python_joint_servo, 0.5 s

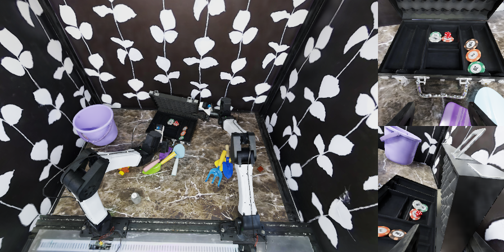R joints 5 145 117 12 -66 -41, 605 -98 156, 32 94 -11, 87 -24 42, 56. L joints -33 102 53 11 -16 -11, 424 95 85, 79 -17 -59, -22 -98 -1, 69. Camera -124 -55 875, 64 0 -77, 2 -100 2
right.servo_j([0.092, 2.539, 2.038, 0.210, -1.144, -0.714])
right.gripper.move(0.056)
left.servo_j([-0.568, 1.781, 0.933, 0.197, -0.279, -0.193])
left.gripper.move(0.069)

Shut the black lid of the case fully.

right.servo_j([0.199, 2.226, 1.666, 0.010, -0.751, -1.310])
right.gripper.move(0.055)
left.gripper.move(0.070)
